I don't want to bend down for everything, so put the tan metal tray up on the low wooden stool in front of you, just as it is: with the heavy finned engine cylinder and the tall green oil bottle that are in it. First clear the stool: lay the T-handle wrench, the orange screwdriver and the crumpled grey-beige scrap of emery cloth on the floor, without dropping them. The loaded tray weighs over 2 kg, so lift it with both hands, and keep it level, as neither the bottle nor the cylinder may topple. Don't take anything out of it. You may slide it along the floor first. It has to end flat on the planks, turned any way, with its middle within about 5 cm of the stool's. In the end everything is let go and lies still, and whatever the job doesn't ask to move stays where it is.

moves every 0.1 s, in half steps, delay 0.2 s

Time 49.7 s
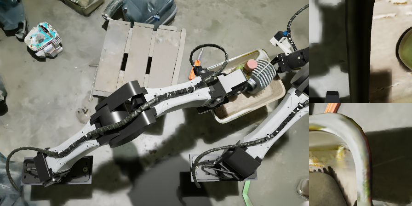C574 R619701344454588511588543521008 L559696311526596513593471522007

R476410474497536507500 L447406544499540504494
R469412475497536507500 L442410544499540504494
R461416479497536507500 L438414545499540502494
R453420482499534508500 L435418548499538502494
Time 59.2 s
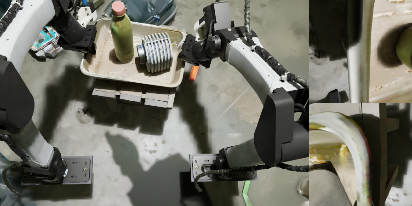C574 R531674340455585526584550479008 L464669338530595496593470479007

R530532511503508480500 L512514496494500498494
R530532511502508479500 L512512496494500498494
R530532511502508479500 L512514496494500498494
R530532511502508479500 L512514496494500498494
R530532511502508479500 L512514496494500498494
R528532511502508479500 L512512496494500498494
R528532511502508479500 L512512496494500498494
R528532511502508479500 L512514496494500498494
R528532511502508479500 L512514496494500498494
R528532511502508479500 L512514496494500498494
R528532511502508479500 L512512496494500498494
R528532511502508479500 L512512496494500498494
R528532511502508479500 L512514496494500498494
R526532510502506479500 L512514496494500498494
R527532508502506479500 L511512498494500498494
R500500500500500500500 L500500500500500500494
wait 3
R504504500501500498524 L500500500500500500534
R509506499501500498524 L500500500500500500534
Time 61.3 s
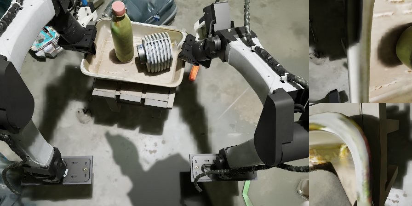C574 R531674340455585527584550479008 L464669338530595496593469479007

R517506496498502495515 L491498501500500504523
R534512483491504490500 L468500505501498515500
R544494480494504489500 L464482505502500516500
R552476477495504490500 L459466508505500515500
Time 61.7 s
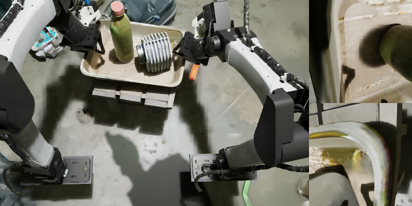C574 R529673342451582529582555482031 L468667338538593496590462479040

R566454474495504490500 L445446509507500516500
R578436470498504489500 L438432506507500516500
R585438468499502487500 L425432505511502517500
R586450460498502489500 L418442501511502517500
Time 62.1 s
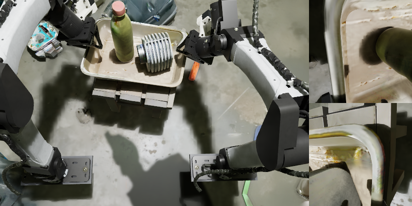C574 R534664343450580534580557484031 L465657341540592501590461478040

R584470453494500487500 L409464491505502519500
R580482449490500488500 L403472491504500523500
R558494454488500487500 L421484487503500525500
R539502459488500487500 L439496485501502526500
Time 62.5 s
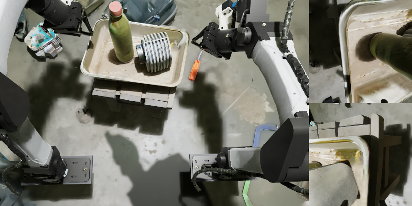C574 R543657342450577539580559487031 L460649343543590506588460476040

R528510461485500488500 L449508482497502525500
R526512465485502488500 L450508485497500525500
R527512468485504488500 L449508487499498525500
R529512470485506488500 L449510489499498525500
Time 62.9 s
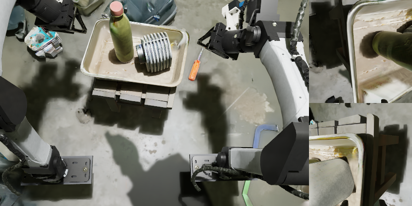C574 R545655340449577538580559489031 L458647343543590506588459475040

R525510473485506488500 L450510491499498525500
R520510476489504489500 L458510492499498525500
R513510482490502492500 L465512495498498521500
R508510486493502495500 L475510499500498517500
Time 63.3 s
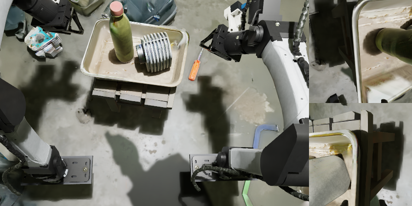C574 R547655338452580536582555486031 L455647342540591506589463475040

R504508491494502498500 L481508499501500513500
R501504496 L487506499501500509500
L494506500
L497506501
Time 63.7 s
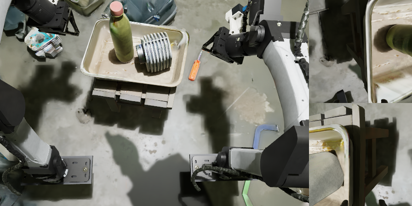C574 R548656337455582534583553484031 L452648341534594507592469475040

L502504501
L503502503
L503502503
hold
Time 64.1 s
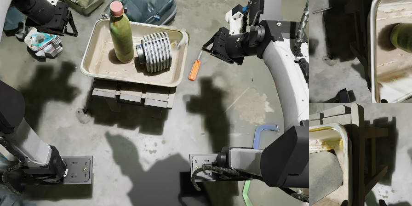C574 R548657336455582534583553484031 L452648341532594506592470475040

hold
hold
hold
hold
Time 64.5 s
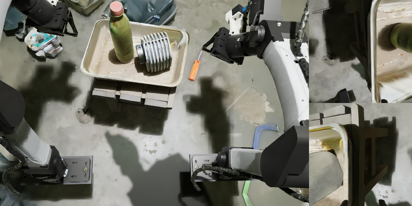C574 R548657336455582534583553484031 L452648341532594506592470475040

hold
hold
hold
hold
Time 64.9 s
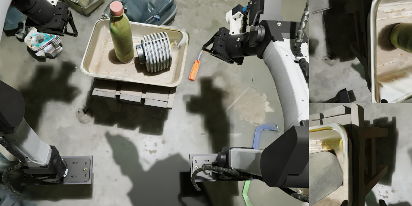C574 R548656337455582534583553484031 L452648341532594506592470475040

hold
hold
hold
hold
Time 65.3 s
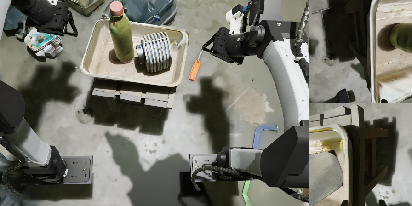C574 R548656337455582534583553484031 L452648341533594506592470475040

done
